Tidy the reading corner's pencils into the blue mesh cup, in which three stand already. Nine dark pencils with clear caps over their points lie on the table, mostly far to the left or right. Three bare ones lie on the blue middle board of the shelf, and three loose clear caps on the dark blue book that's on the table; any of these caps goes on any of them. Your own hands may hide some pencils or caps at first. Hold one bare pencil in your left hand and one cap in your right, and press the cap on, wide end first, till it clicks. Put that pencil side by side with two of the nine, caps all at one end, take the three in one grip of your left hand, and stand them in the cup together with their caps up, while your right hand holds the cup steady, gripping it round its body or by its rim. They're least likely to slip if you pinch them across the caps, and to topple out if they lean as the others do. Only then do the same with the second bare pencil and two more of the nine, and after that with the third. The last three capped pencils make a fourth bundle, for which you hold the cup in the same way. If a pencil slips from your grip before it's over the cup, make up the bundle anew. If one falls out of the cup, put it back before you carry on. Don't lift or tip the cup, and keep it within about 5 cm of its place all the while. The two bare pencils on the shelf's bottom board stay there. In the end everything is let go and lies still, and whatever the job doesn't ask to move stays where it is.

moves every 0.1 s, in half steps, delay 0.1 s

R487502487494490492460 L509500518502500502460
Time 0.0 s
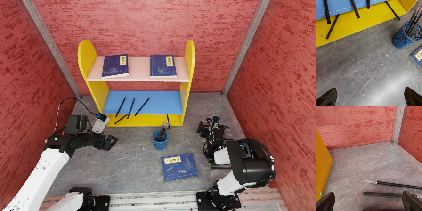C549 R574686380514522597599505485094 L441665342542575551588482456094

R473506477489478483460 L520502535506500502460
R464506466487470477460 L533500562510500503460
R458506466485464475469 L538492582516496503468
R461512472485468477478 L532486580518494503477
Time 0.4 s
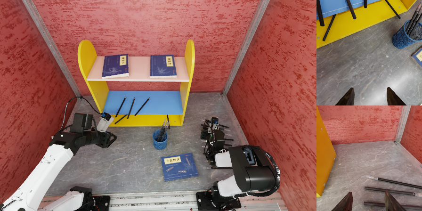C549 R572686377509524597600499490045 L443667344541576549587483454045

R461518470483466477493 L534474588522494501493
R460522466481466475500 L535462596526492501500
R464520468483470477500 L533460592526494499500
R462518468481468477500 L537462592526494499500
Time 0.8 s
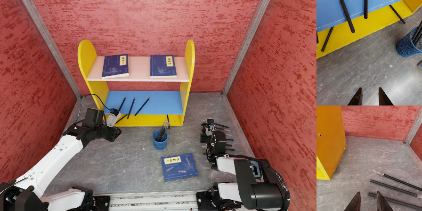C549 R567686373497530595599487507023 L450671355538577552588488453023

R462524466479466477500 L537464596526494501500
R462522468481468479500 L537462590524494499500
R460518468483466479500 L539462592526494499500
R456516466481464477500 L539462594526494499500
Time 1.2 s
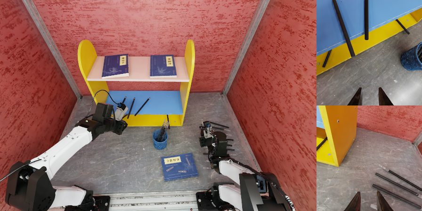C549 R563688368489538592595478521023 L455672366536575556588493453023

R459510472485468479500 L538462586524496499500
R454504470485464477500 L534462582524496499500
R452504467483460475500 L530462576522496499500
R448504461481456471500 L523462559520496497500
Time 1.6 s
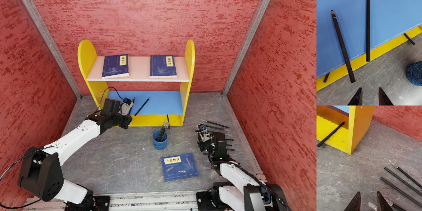C549 R558690363481548586588470536023 L460672376534572560588498453023

R446504457479454471500 L516464543516496497500
R446510453478454469500 L509466526514498495500
R448514451478454469500 L509466524512498495500
R451514449478454469500 L509466522512498495500
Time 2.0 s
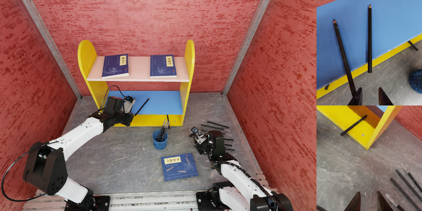C549 R551691358472558576574462556023 L462672380533571563589500454023

R453512449477456471500 L509468520510498495500
R453508449477456471500 L507472518510498497500
R455508450478456469500 L505482512506500498500
R459512448478458467500 L502494506
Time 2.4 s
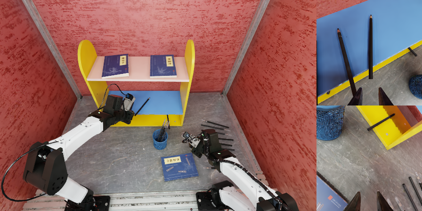C549 R543693351466570563554460574023 L463668382534567566589500454023

R465514448478460467500
R469514448478460467500
R471512450478462465500
R469510450478460465500
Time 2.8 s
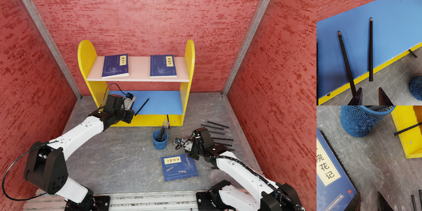C549 R536694344465581547530462587023 L463667383534567566589500454023

R469510448478462465500
R473510449478462465500
R475512447478462465500
R477510447478462465500
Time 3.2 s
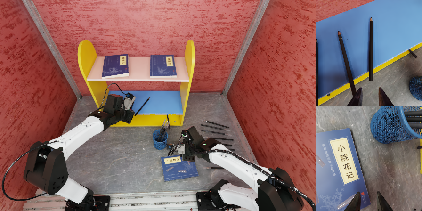C549 R528696338470590532505468595023 L463667383534567566589500454023

R477510447478462465500
R479510445478462465500
R481510445478462463500
R494506458483472471500
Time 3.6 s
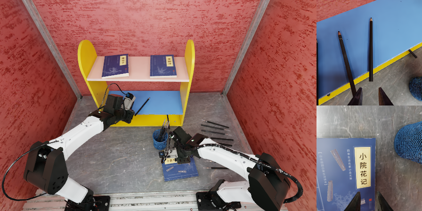C549 R522697331478596518481478596023 L463667383534567566589500454023

R498506460483476473500
R502504462483478473500
R496504462483476473500
R502502468487480479500
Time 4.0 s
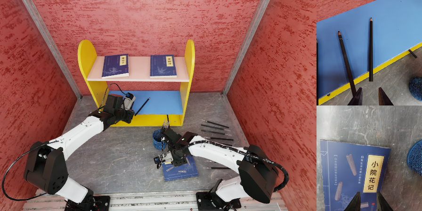C549 R518698327487599510467486593023 L463667383534567566589500454023

R508502470487484479500
R509500472487484481500
R503502472487484479500
R506502470487484481500
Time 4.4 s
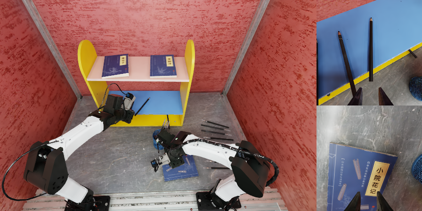C549 R516699325492599506460491591023 L463667383534567566589500454023

R506502470487484479500
R509500472489486481500
R511498477491490484500
R517498481493494488500
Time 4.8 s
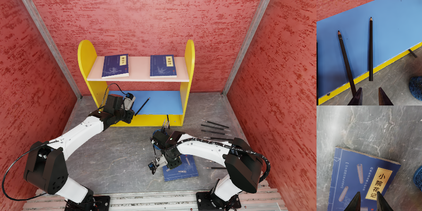C549 R513699323496600503454495589023 L463667383534567566589500454023

R519498483493496488500
R519498485493496488500
R519498485493496488500
R517498485493496490500
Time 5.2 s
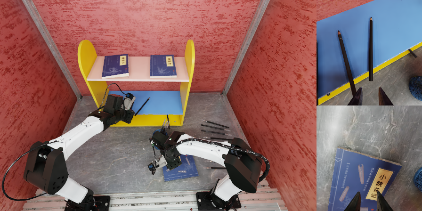C549 R513699322496600503453496588023 L463667383534567566589500454023

R515498487494496492500
R513500489494496494500
R508500492496498496500
R504500496
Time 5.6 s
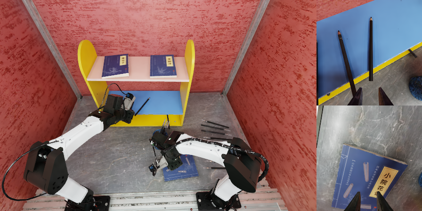C549 R515699321500600500451500587023 L463667383534567566589500454023

hold
hold
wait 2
R498520500 L509506514
R498540500500498500500 L517512529
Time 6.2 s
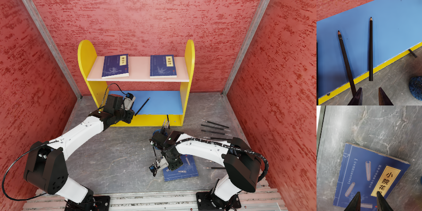C549 R516699321501600500451501587023 L463667383534567566589500454023

R500562500500496500500 L527522549
R502572498 L533526556500502498500
R500556500 L528516547
R496540502504496504500 L522510541506502496500
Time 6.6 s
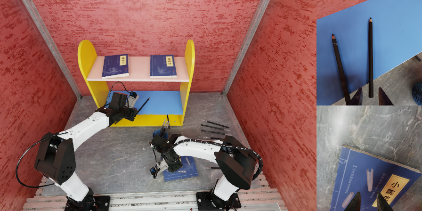C549 R516706320503600498450503587023 L466671388534569564589500454023

R494530504504498506500 L520506535506502496500
R498530500 L522506537506502496500
R502526498 L517504525506502498500
R502526498 L513506517
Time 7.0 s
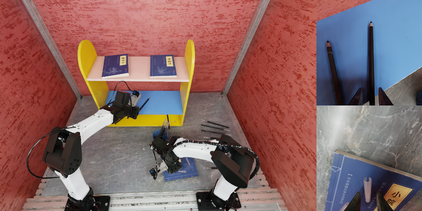C549 R516711321501600499449501586023 L469675394534569564588500453023

R502528498 L509506511
R504530498 L507512510
R506526496 L506514508
R506524496 L506518504
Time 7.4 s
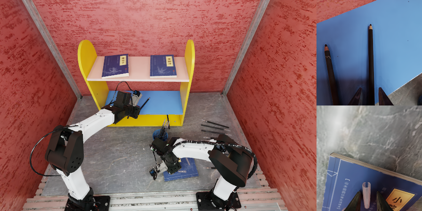C549 R515712321501600500449501586023 L470675396535567565588500453023

R506524496 L504522502
R506524496 L502528500
R506524496 L502532496
R506524496 L500532494
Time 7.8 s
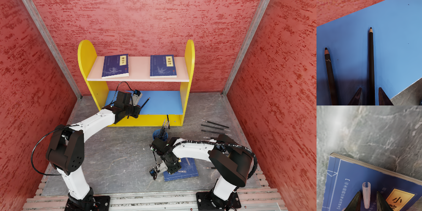C549 R515712321501600500449501586023 L470675397535566566588500453023

R506524496 L500530494
R506522496 L500526494
R506524496 L500526494
R506524496 L500526492
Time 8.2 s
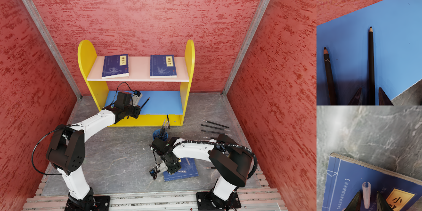C549 R515712321501600500449501586023 L470676397535566567588500453023

R506524496 L500526492
R506524496 L500524494
R506524496 L500512498
R506524496 L498512498
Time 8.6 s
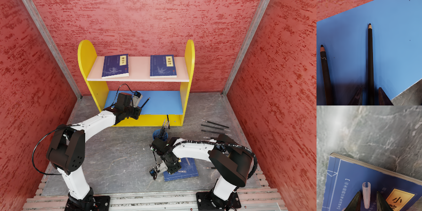C549 R515712321501600500449501586023 L471678397536566566588500452023

R506524496 L498512496
R506522496 L498512496
R506522496 L498512494
R506524496 L498512494
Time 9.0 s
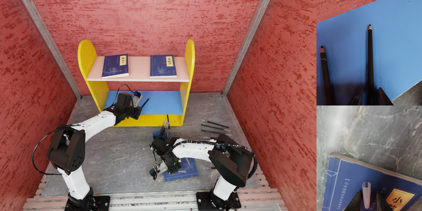C549 R515712321501600500449501586023 L471678397536565567588501452023

R506524496 L498512494
R506524496 L496512494
R506524496 L496510494
R506524496 L498510494
R506524496500500500477 L496510494496498502477
R506524496500500500477 L496510494496498502477
R513522489496500498492 L498510494494500500492
R515522487496500496491 L498510494494500500494
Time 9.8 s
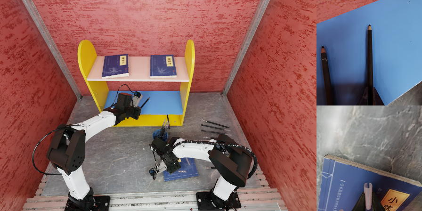C549 R514712322500600501449498586010 L471678397536565567588501453007

R515522487496500496491 L498510494494500502494
R515522489496500496491 L498510494496500502494
R515522489496500496491 L496502492498500500494
R515522489496500496491 L497494490500500498494
R515522489496500496491 L495482486
R515522489496500496491 L491472482500502498494
R515522487496500496491 L488462469
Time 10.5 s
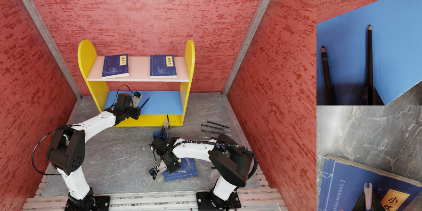C549 R514712322499600502449498586010 L470678397536565567588501453007

R515522487496500496491 L486452461502504498494
R515522489496500496491 L484450451502506498494
R515522489496500496491 L485448449504506498494
R515500489498498498491 L487446447508508496494
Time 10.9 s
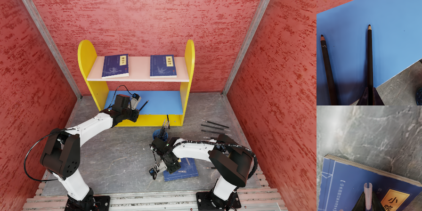C549 R514712322499600502449498586010 L468677390536568564587499451007

R515476489 L487446447510508497494
R506448496508496506491 L487444445512508497494
R494422508517492515491 L487442445514510497494
R483418515521492519491 L492440456516508495494
